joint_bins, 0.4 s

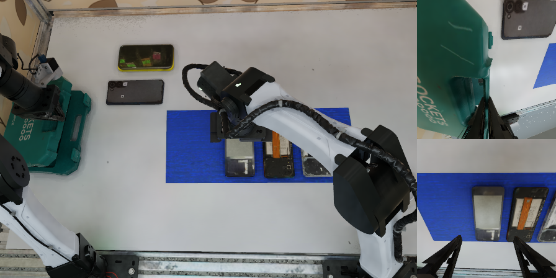R joints 44 120 99 -66 4 43, 307 -25 86, 9 0 -100, 2 -100 0, 88. L joints 22 116 98 -79 11 25, 347 412 111, -3 -22 -97, -4 -97 22, 7. Camera -1 -5 847, 36 7 -93, 2 -100 -6

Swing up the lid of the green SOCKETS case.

128 128 126 130 128 128 241 134 136 153 115 128 133 5
